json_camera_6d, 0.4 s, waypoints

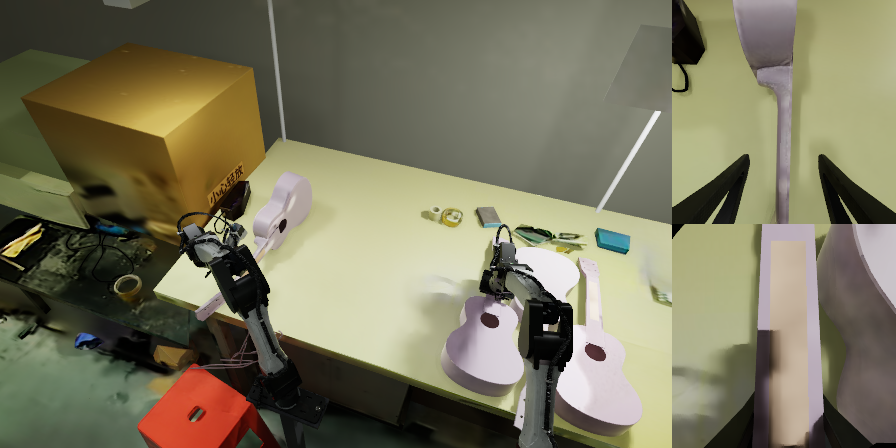R 507 210 1352, 16 32 93, 93 27 -26, 41. L -304 117 1335, 36 13 92, 87 30 -39, 71. Camera 1136, 0 -71 -71
{"right": {"position": [0.507, 0.210, 1.352], "rotation": [0.338, -0.907, 0.249, 0.927, 0.275, -0.256], "gripper": 0.041}, "left": {"position": [-0.304, 0.117, 1.335], "rotation": [0.331, -0.944, 0.005, 0.871, 0.303, -0.388], "gripper": 0.071}}

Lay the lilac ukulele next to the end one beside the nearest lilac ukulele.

{"right": {"position": [0.508, 0.213, 1.355], "rotation": [0.327, -0.910, 0.256, 0.930, 0.261, -0.258], "gripper": 0.000}, "left": {"position": [-0.300, 0.105, 1.332], "rotation": [0.336, -0.940, -0.051, 0.861, 0.329, -0.387], "gripper": 0.070}}
